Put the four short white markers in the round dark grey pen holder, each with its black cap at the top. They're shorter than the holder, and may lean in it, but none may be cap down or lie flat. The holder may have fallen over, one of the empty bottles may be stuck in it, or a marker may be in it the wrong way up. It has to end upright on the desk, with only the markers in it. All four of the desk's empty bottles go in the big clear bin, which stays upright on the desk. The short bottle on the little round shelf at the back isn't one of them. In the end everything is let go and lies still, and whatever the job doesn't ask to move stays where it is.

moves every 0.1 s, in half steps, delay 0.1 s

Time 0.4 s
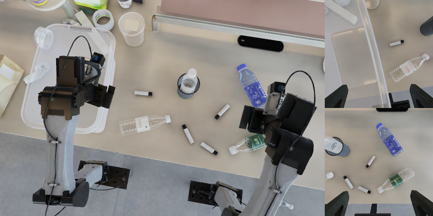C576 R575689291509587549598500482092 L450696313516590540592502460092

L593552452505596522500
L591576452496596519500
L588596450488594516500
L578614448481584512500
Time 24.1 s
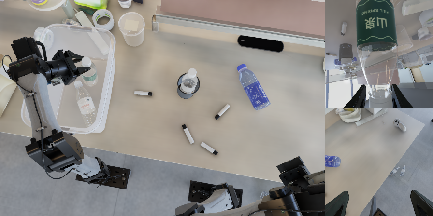C576 R605686244563572529547495412092 L432708339560565547450484585039

L510580501480492468490
L512560500487498479490
L508542503492498487490
L508532501493500489490
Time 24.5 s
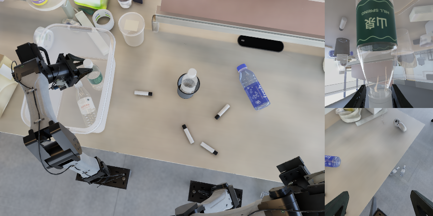C576 R605686244563572529547495412092 L432715341565559547445494583039

L509530495491500489490
L509530493491500489490
L509530493489500489490
L509530495491500489490
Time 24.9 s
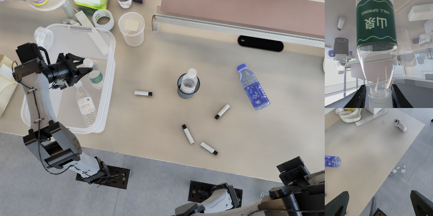C576 R605686244563572529547495412092 L432716342565559548444494583039

L508524497491500491490
L506516497493500495490
L502508500
hold
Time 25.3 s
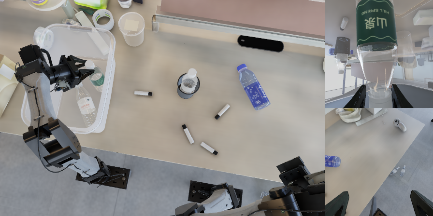C576 R605686244563572529547495412092 L433718341567558546444499583039

hold
hold
L502502498500500500523
L502502498500500500523
L500500500500500500516
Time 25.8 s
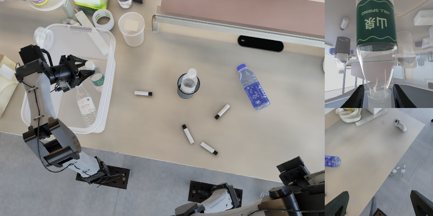C576 R605686244563572529547495412092 L433719341568558546444500583052

hold
hold
hold
L490458499504502503500
L479418497509502505500
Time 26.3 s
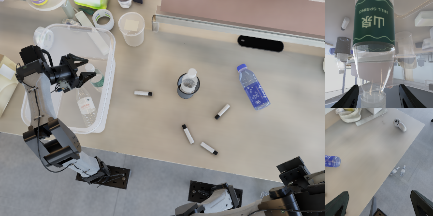C576 R605686244563572529547495412092 L433719340568558545444502583060

L473398495514506514500
L473402491517510522500
L507422489520526532500
L531438492528540543500
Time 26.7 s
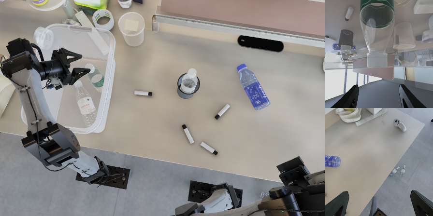C576 R605686244563572529547495412092 L432704338568559544446499584060

L560452492537558554500
L582460491542572561500
L588472493547578565500
L586480493551582566500
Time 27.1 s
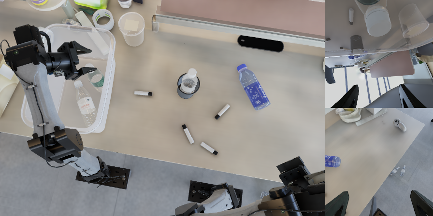C576 R605686244563572529547495412092 L443694337566566535475475594060

L584488493553582566500
L582490493555584564500
L582492493556582561500
L580492498558582559500
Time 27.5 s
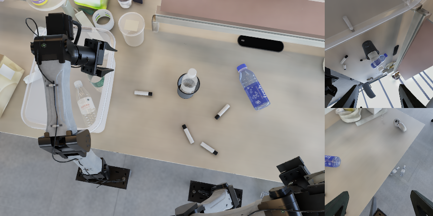C576 R605686244563572529547495412092 L462691335560576525526452584060

L583490501562582557500
L584486507566584556500
L586486507567582554500
L586486507567582554500
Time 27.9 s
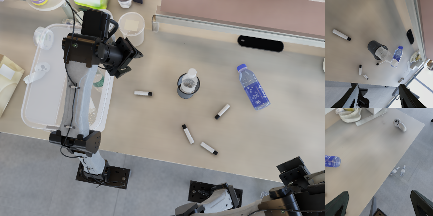C576 R605686244563572529547495412092 L480689334552582522569444546060

L588488507569580554506
L590488509571580551506
L594490508571578551505
L594490508573576551500
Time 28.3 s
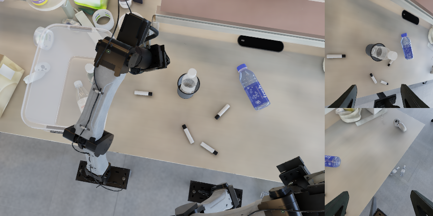C576 R605686244563572529547495412092 L499688333547584526588453493066

L594512510569574554500
L590532511563570554500
L568538513554554545500
L548540516543540535500
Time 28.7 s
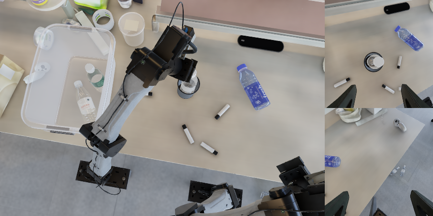C576 R605686244563572529547495412092 L520690331544583535582480446067

L521558520528522527500
L505564522520510518500
L494562515512504515500
L491542507511502511500
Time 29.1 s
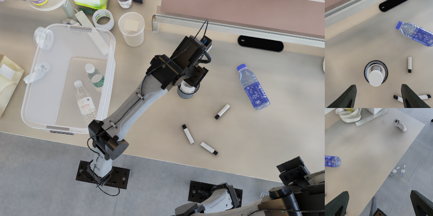C576 R605686244563572529547495412092 L527705335540584537575493435067

L490502503513502506500
L488478500513502504500
L488464500514502502500
L488464500514500502500
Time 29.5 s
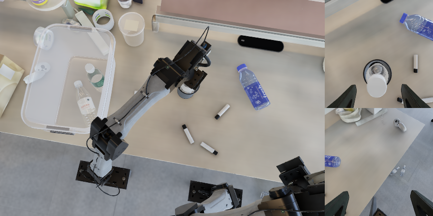C576 R605686244563572529547495412092 L527712335537585536575495434067

L488464500514500502500
L488464500514500502500
L490468499512500500500
L494482501508500501500
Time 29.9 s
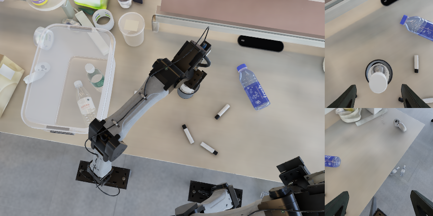C576 R605686244563572529547495412092 L527709335537584539575498434067

hold
L500508500
L502508500
L502506502
